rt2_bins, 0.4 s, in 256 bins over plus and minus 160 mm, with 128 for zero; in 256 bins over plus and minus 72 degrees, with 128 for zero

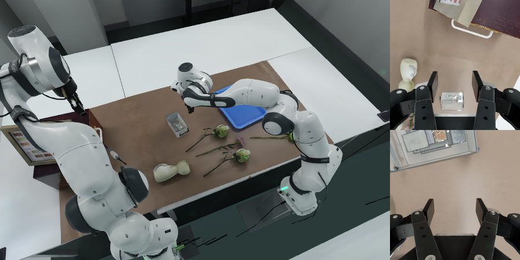R 619 15 112, 3 -2 -100, 100 1 3, 61. L 515 501 465, -1 0 -100, 98 21 -1, 49. Camera -121 250 1150, 48 -18 -86, -35 -94 0

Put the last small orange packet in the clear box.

0 151 45 120 128 128 105 57 128 128 128 128 128 128 113
